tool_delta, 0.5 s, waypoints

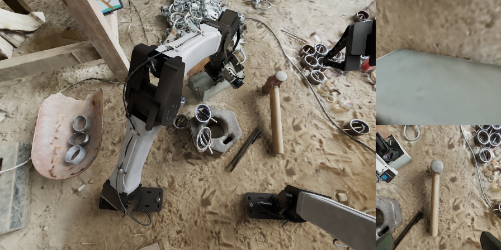R 309 235 228, 2 87 49, 100 -1 -2, 92. L 120 504 439, 29 92 26, -77 39 -50, 60. Camera 542, -4 92 39, 100 4 0

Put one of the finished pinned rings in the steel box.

R500500500500500500501 L499499499500501500511
